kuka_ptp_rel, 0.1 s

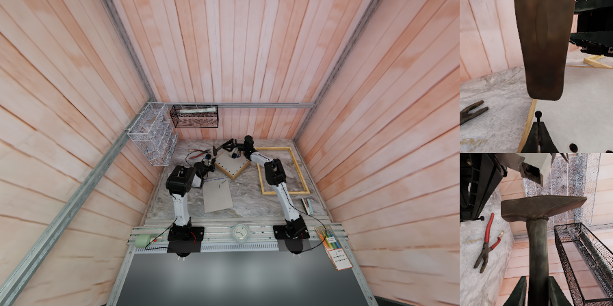R joints 23 152 121 33 -64 -81, 530 88 168, 4 100 1, 14 -2 99, 21. L joints -9 119 41 70 22 3, 470 164 88, 85 -51 -13, -52 -86 0, 1. Camera -114 66 878, 63 -2 -77, -2 -100 1

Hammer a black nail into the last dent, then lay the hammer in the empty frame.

R: PTP_REL {A1 0.00, A2 0.01, A3 0.02, A4 0.00, A5 -0.01, A6 0.10}
R: GRIP(0.0)
L: PTP_REL {A1 -0.06, A2 0.11, A3 0.02, A4 -0.10, A5 -0.09, A6 -0.01}
L: GRIP(0.0)
